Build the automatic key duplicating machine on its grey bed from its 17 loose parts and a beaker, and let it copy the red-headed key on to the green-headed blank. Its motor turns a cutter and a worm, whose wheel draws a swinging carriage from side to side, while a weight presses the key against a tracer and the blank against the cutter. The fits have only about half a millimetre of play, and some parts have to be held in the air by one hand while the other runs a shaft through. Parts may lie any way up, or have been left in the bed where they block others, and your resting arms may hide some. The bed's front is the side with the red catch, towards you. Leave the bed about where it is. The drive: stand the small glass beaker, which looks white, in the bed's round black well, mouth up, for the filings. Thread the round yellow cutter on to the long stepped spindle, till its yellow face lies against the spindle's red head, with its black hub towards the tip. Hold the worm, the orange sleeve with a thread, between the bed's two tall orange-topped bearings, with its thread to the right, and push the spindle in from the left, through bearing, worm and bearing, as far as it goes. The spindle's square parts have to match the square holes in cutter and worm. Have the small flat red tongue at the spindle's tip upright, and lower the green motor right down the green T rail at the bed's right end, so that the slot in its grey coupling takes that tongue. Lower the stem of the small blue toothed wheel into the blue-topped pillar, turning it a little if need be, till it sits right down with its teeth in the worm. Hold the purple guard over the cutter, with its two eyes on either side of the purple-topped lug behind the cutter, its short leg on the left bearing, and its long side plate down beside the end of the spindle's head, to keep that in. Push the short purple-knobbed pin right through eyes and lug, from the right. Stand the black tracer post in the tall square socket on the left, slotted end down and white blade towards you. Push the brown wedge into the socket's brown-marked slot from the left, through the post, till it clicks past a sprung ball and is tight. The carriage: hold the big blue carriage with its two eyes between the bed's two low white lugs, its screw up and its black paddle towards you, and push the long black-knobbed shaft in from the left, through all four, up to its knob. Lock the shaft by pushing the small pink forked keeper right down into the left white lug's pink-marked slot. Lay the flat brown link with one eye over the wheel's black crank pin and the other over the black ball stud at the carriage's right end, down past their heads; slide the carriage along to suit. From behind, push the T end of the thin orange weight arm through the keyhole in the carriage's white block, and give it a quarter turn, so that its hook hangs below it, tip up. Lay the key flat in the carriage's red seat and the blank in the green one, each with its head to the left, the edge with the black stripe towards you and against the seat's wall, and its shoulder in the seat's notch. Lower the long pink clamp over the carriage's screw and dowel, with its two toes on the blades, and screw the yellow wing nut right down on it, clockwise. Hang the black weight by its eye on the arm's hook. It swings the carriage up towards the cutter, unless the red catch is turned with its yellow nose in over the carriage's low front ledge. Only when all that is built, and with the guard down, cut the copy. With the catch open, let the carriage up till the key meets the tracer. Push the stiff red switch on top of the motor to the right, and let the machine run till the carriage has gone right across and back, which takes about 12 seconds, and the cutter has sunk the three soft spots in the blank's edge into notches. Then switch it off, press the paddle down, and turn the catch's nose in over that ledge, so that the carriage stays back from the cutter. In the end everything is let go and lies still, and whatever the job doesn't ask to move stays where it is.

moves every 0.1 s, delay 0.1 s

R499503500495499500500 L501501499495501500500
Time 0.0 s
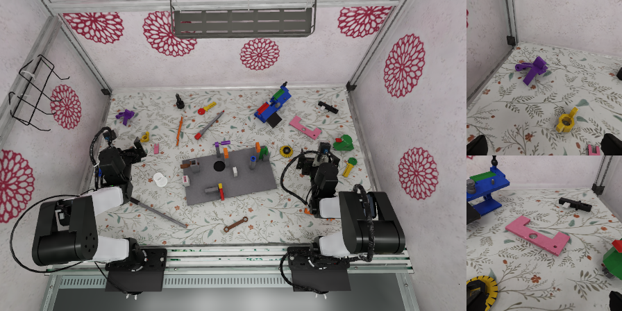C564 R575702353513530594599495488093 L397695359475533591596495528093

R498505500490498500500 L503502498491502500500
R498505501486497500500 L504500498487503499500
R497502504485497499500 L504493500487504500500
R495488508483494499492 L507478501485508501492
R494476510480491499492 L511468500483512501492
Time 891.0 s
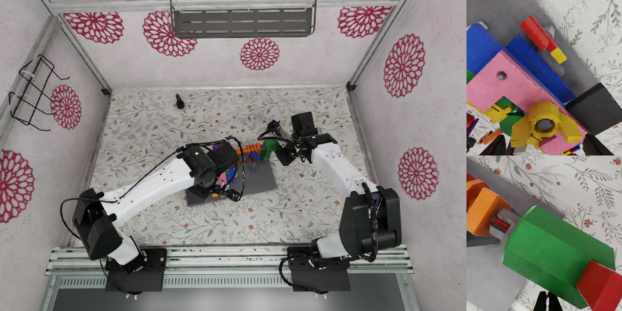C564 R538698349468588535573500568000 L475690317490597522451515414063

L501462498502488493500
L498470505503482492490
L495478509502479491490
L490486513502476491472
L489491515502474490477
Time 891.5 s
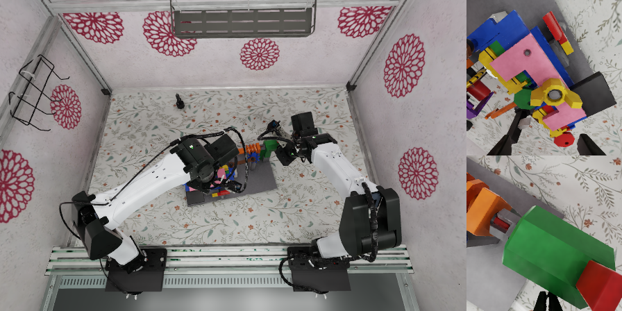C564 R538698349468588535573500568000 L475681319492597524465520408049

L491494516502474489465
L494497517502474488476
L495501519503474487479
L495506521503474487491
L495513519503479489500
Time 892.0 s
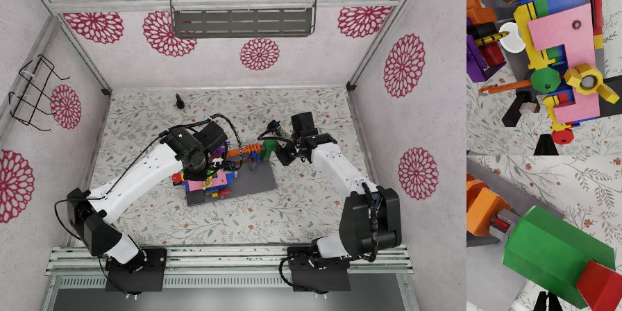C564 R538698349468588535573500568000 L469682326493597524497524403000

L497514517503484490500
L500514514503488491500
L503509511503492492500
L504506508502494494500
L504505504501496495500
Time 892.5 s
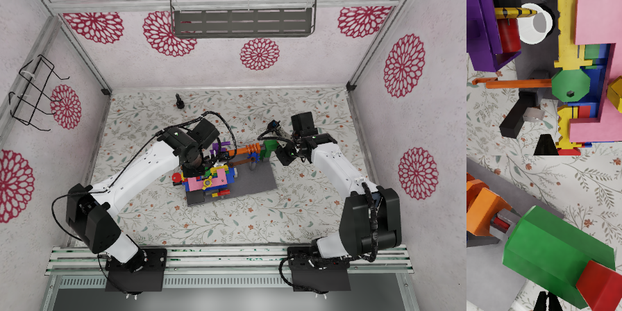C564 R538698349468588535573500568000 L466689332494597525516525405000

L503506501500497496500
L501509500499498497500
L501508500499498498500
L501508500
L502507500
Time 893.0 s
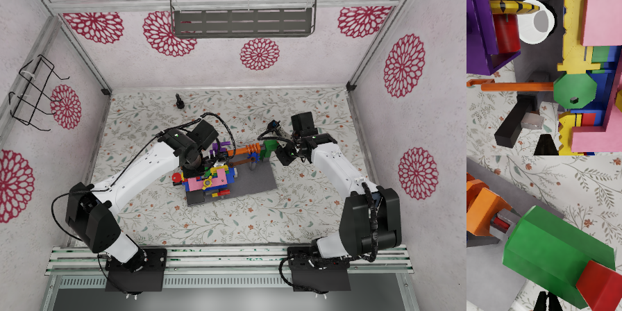C564 R538698349468588535573500568000 L465691332494597524518525405000

L502505500
L503502501
L504500501500499497500
L503500500
L503500500
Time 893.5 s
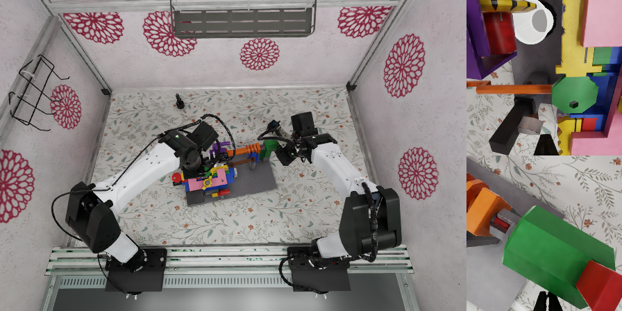C564 R538698349468588535573500568000 L465693332494597524518525405000

L503500500
L503500500
hold
hold
hold
hold
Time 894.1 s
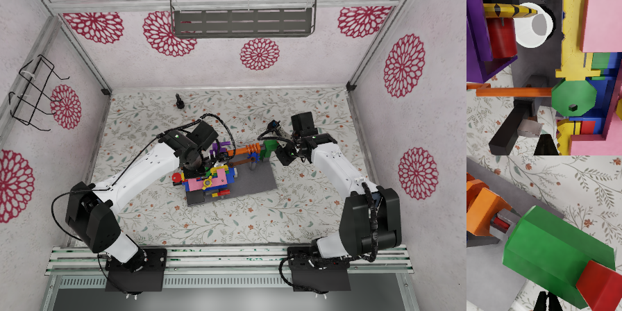C564 R538698349468588535573500568000 L465693332495597524519524405000

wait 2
L500504501
L501508503500500499500
L501507503
L501508502
L501508501500500500500
L499510500
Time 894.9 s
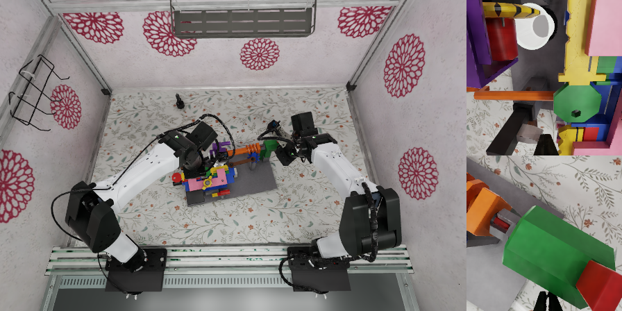C564 R538698349468588535573500568000 L465695332496597524520524405000

L501507499
L503505498499501501500
L503503498
L503503497
L502503497
L502503496
L501503497
L501502497
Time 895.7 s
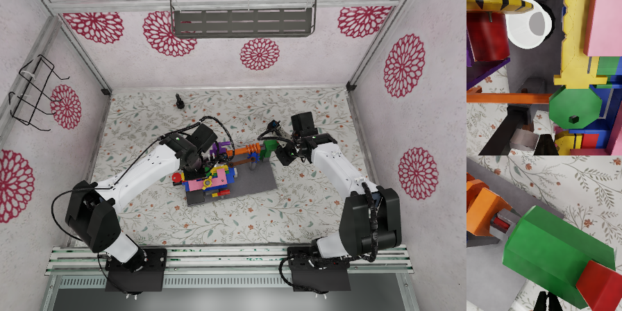C564 R538698349468588535573500568000 L465697332496597523521524405000

L502502498
L502502498
L502501498
L502501498
L501501499
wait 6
L500500499
L501501497
L501501497
L500501498
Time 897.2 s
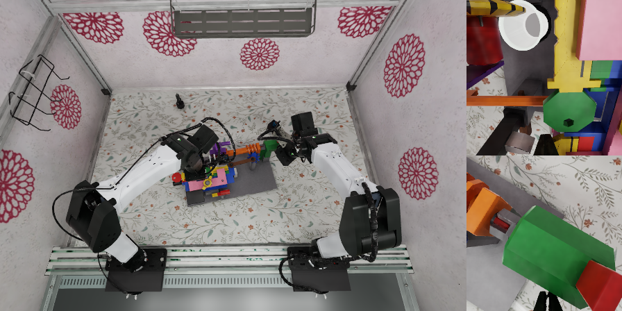C564 R538698349468588535573500568000 L466697331496597523520523405000

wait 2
L497497500
L495495502498499501500
L496489500
L498483498499500501500
L499478496499497500500
L499474495500492499500
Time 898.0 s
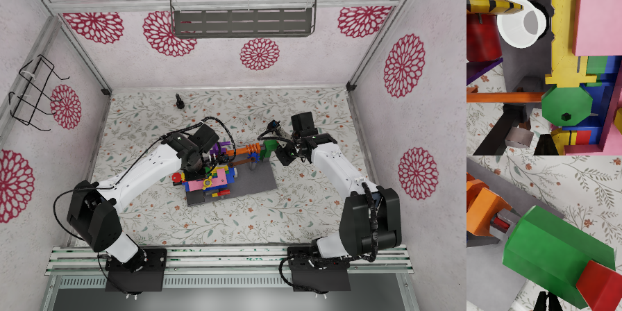C564 R538698349468588535573500568000 L465696331494598521520522404000

L501473496501484496500
L504473496503479494500
L505476496503475493514
L505478495503473493506
L504479495503471492507
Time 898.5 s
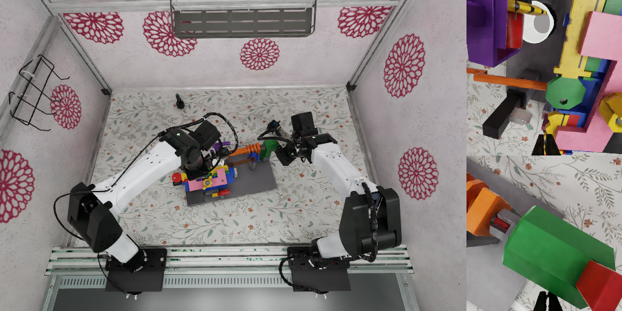C564 R538698349468588535573500568000 L467689329494598521539521410005

L503481495503471492500
L503482495503470492511
L504481495504470492508
L505481495504470492511
L504482495504470492507
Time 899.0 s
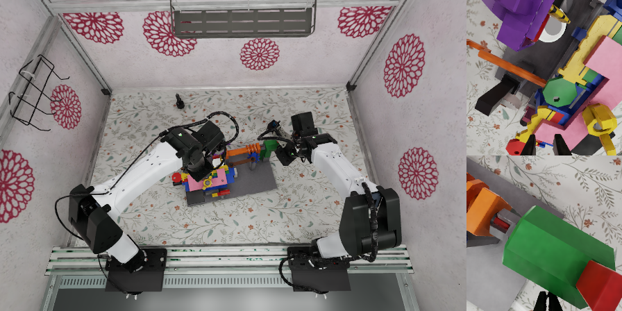C564 R538698349468588535573500568000 L469687327494598520568519429017

L503483495504470492510
L503483495504470492507
L503483495504470492511
L503483496504470492508
L502483496504470492511
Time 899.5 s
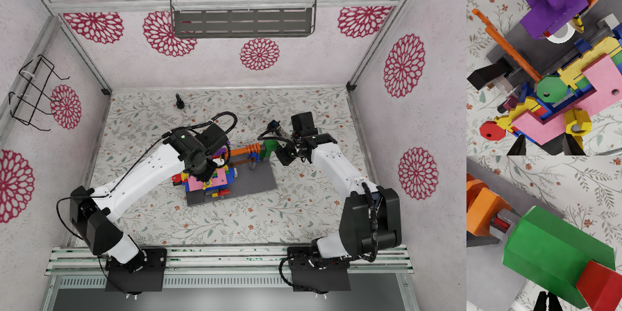C564 R538698349468588535573500568000 L471685324494598520589514457033

L502484495504470492508
L502484495504470492512
L502484495504470492508
L502484495505470492512
L501484495505470492508
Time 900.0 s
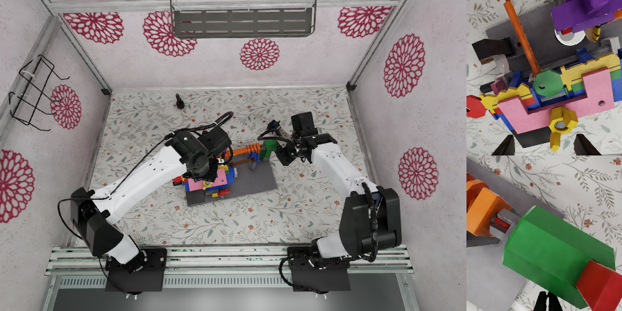C564 R538698349468588535573500568000 L473683322494598519599508490051

L501484495505471492511
L500484496505470492507
L500484496505470492506
L500483496505470492500
L500483496505471492500
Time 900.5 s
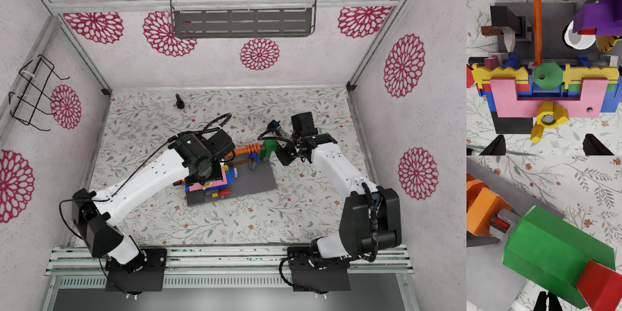C564 R538698349468588535573500568000 L475683319494598519597501525064

L499483496505471492500
L499484496505470492500
L499485495505470492500
L499486496505470492500
L499487496505471492500
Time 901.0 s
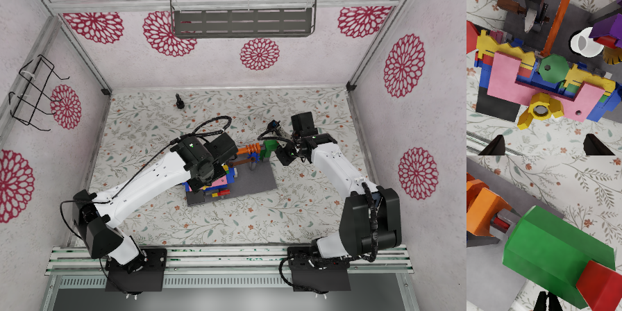C564 R538698349468588535573500568000 L477683317495598519582493556065

L499489497506471492500
L499491497505471492500
L499497499505474492500
L500503501505478493500
L499502502505484495500
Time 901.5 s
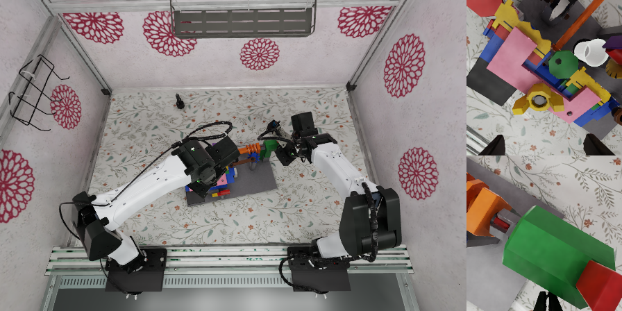C564 R538698349468588535573500568000 L478684316496598520559486580065

L498500503505490497500
L495498504504494498500
L492499504503497500500
L491499503503498500500
L491499503503498500500
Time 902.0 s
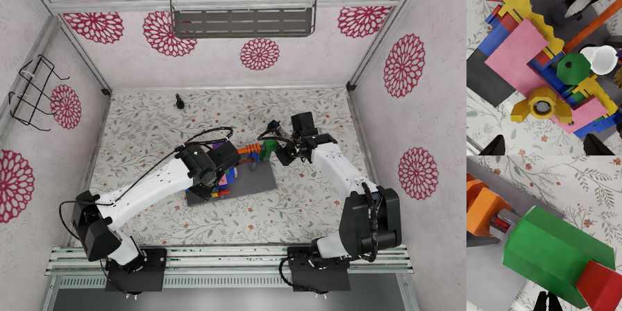C564 R538698349468588535573500568000 L479688316496598521550484585065

L491499503502499501500
L492496503
L493494504
L492494503
L492494503
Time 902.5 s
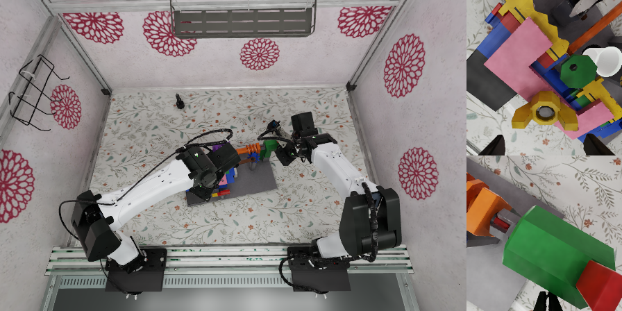C564 R538698349468588535573500568000 L479690315496598520550484585065

L492493503
L492493503
L493493503
L495494502
L497497501
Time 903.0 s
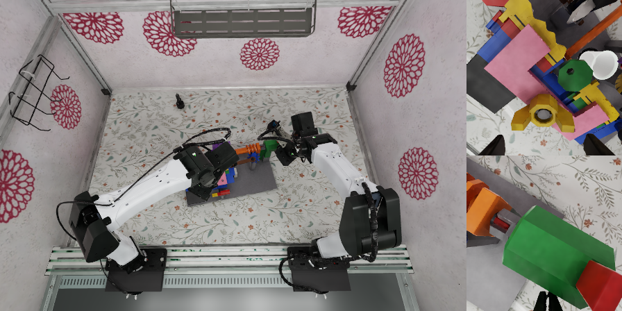C564 R538698349468588535573500568000 L478688316496597522549482585065

L498500500
hold
hold
hold
hold
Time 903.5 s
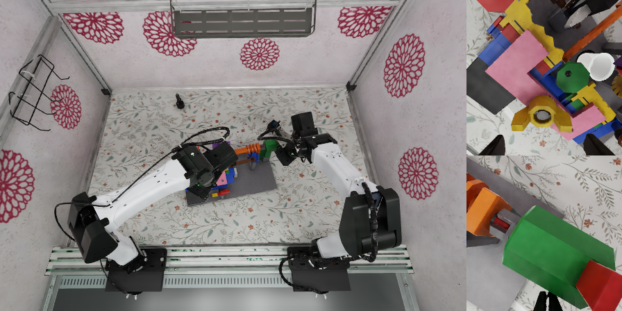C564 R538698349468588535573500568000 L477688317496597523549482585065

hold
L500489499499506501500
L500478499499512502500
L503475502499518502500
L506478505500523501500
L506488504499526502494
L506493503499528502494
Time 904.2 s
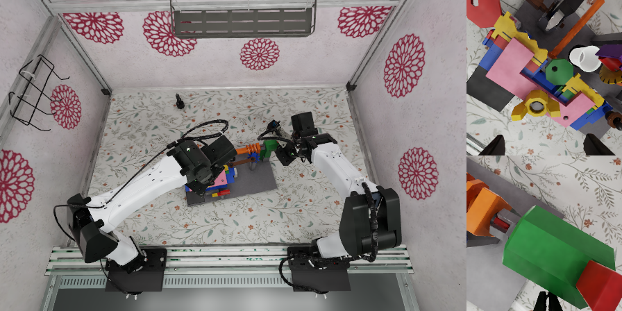C564 R538698349468588535573500568000 L477682318497597524563484576064

L509494504499529501488
L511493505500530500491
L512493505500530500487
L513493505501530499491
L514493507501530498487
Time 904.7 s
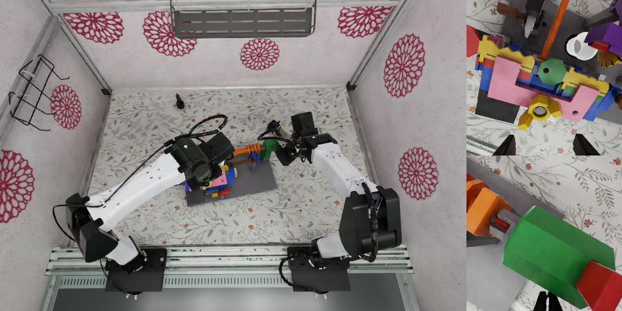C564 R538698349468588535573500568000 L476681318498597522586490551046

L515493507502530498491
L515493508502530498487
L516492508503531498491
L516492508504530497488
L517492509504530497492
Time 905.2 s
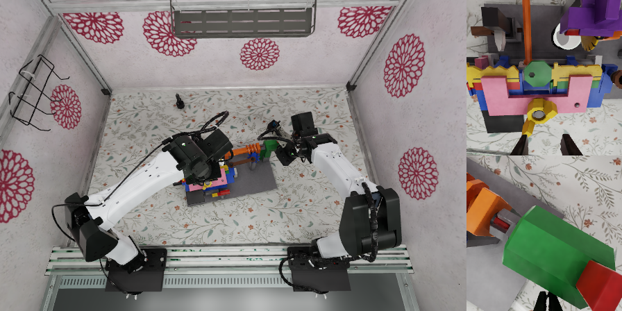C564 R538698349468588535573500568000 L477681320502598522598494518026

L517493509504530497488
L516493509505530497492
L516493509505530497491
L516494509506530498494
L515494509506530498495
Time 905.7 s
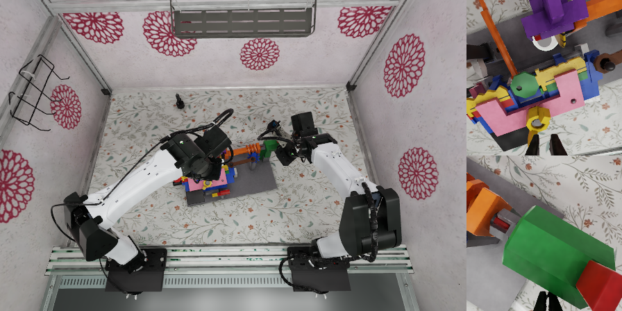C564 R538698349468588535573500568000 L479681322507597523599497483008

L515495509506530498500
L514496509506530498496
L515496508506530498500
L515496508507530498500
L516496509507530498500
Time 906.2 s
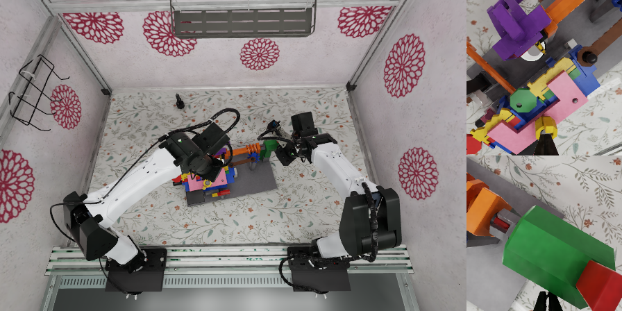C564 R538698349468588535573500568000 L480681324510596524587503451000

L515496509508530498500
L516495510508530497500
L516496510508530497500
L516494510509530497500
L517494510509530497500
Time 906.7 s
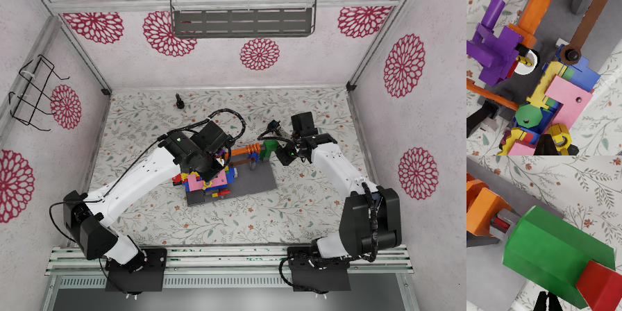C564 R538698349468588535573500568000 L480682326514596525565510424000

L517494510510530497500
L517494510510529497500
L517495511510529497500
L518494511511529497500
L519494512511530497500
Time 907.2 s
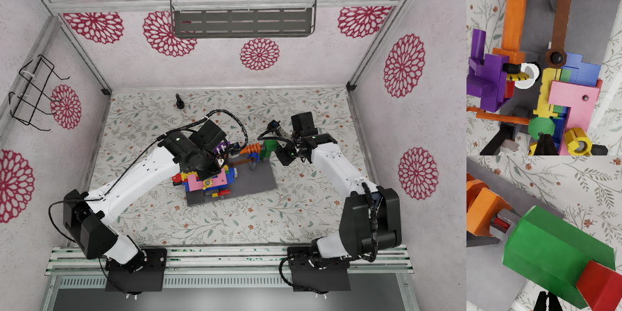C564 R538698349468588535573500568000 L481683329518595526535518408000

L519495511511530497500
L519496512511529496500
L520498513512529497500
L521499514512529497500
L523502515511524495500
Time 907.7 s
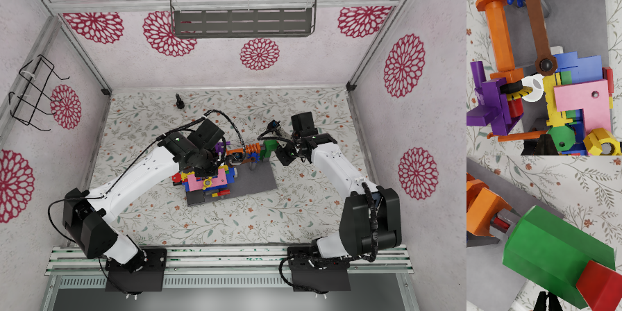C564 R538698349468588535573500568000 L482685331522593528502528404000

L523507516509518494500
L523510515507512493500
L522510512505508494500
L521510510503506494500
L520510508501504494500
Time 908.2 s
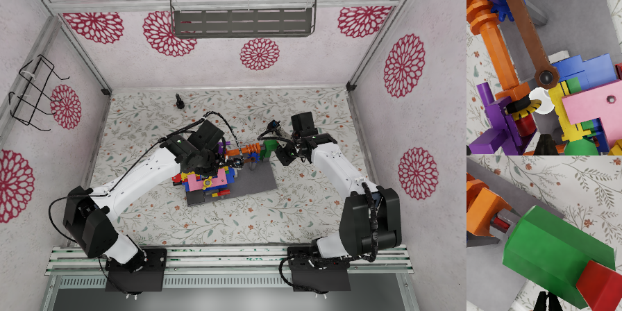C564 R538698349468588535573500568000 L484688334526591531485535408000

L519510506500503494500
L519510505500502495500
L518510504499502495500
L518509504499502495500
L517506504500502495500
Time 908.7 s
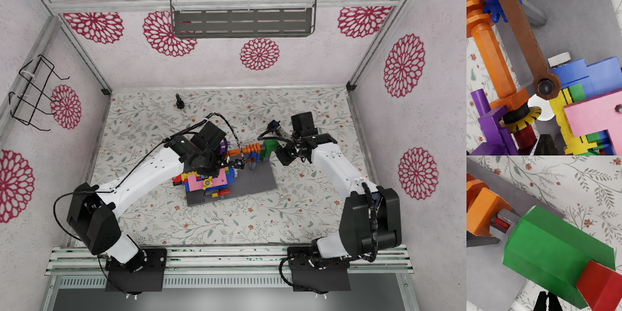C564 R538698349468588535573500568000 L485691335526592530484535408000

L517504503500502494500
L516502503500502494500
L515502503500502494500
L516502503500502494500
L514502502500502495500
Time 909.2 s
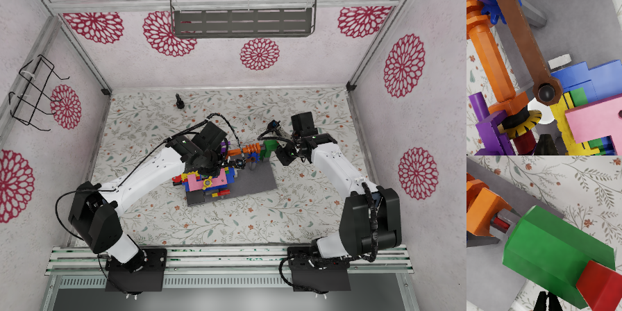C564 R538698349468588535573500568000 L486692336527592530484535408000

L510501502500501496500
L506500500
L503499500
hold
hold
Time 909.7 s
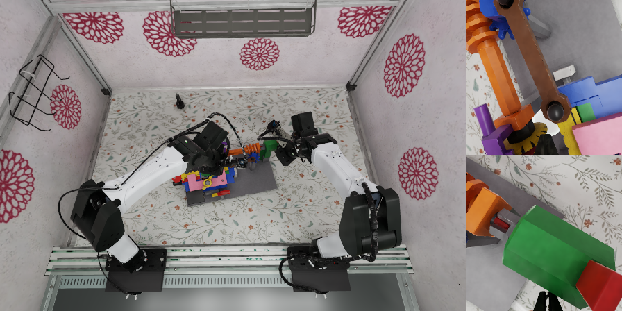C564 R538698349468588535573500568000 L489693337531590530484536408000

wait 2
L503503500
L506505501500500499500
L505505501
L504506503
L503507503
L503506503
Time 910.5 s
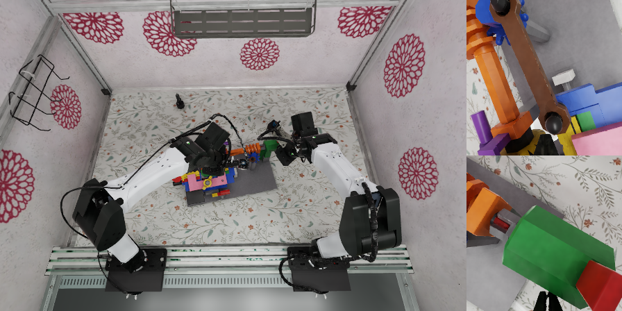C564 R538698349468588535573500568000 L491694337532590530484536408000

L502507501
L502506500
L501504499
L501503500
L501501500
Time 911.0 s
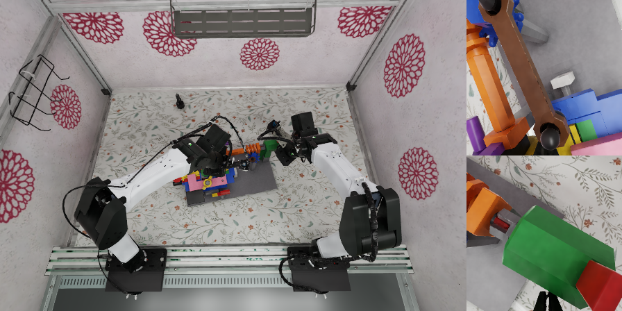C564 R538698349468588535573500568000 L491696337532590530484536408000

L501501499
hold
L500501498
hold
hold
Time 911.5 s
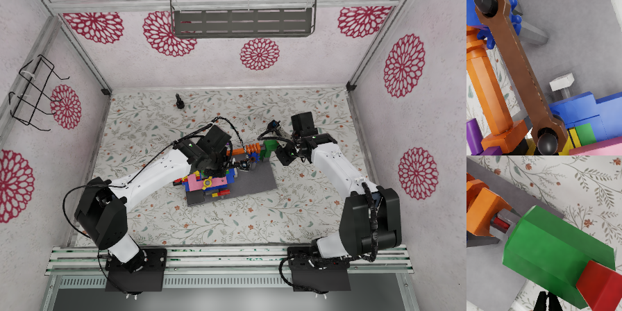C564 R538698349468588535573500568000 L491697336532590530485536408000

hold
hold
hold
L499499498
L499499498
L499499498
L499499498
L499499499
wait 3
L495496500499500502500
L491494501
L490488500
L489483499
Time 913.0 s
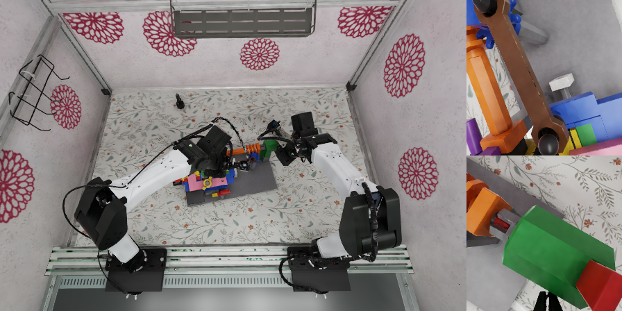C564 R538698349468588535573500568000 L491697336532590530485536408000

L487478495497500503500
L485475493497500503500
L493465499498496499500
L499458503500491496500
L502461505498484494500
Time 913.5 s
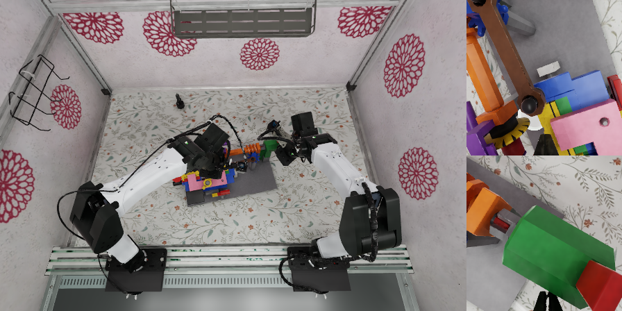C564 R538698349468588535573500568000 L488691332528593525484531406000

L500469503496478493500
L497479500494475494514
L496484499493473495506
L496483500494472494505
L497483502495471494500
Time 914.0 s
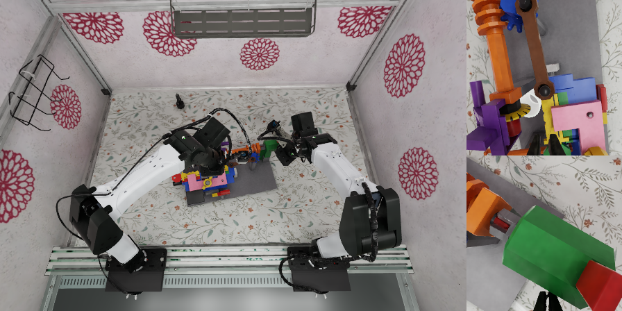C564 R538698349468588535573500568000 L488684331526593524509522403006

L496484502496470494506
L496484502496470495505
L496484503497470494508
L496484503497470494506
L496485503497470494509
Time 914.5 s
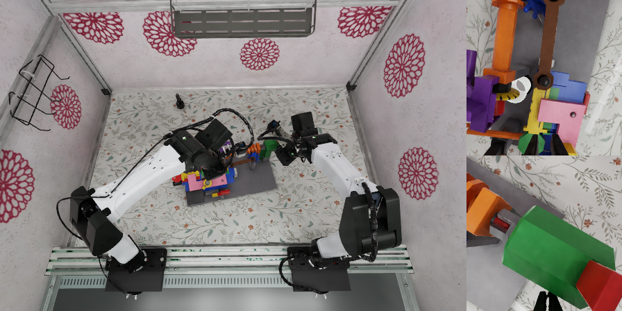C564 R538698349468588535573500568000 L487683328522595523541512410013

L496485503497470495506
L496485503498470495509
L495486503498470495506
L495487502498470495510
L495487502498469495507
